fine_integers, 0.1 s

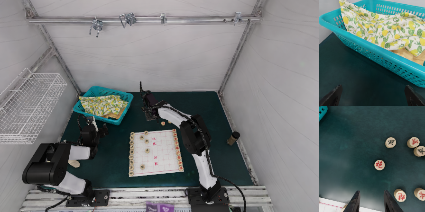R 450 -14 90, 48 16 -86, 28 -96 -3, 35. L 376 330 79, 88 21 -42, 24 -97 1, 93. Camera -127 -52 872, 64 -1 -77, -2 -100 0
45031,-1436,8954,-29108,-4131,-7810,3452,37639,33002,7872,-25297,-3143,-16146,9340

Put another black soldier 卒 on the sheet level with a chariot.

48158,-1460,8538,-28724,-4879,-8088,3426,37651,33001,7892,-25288,-3120,-16146,9340
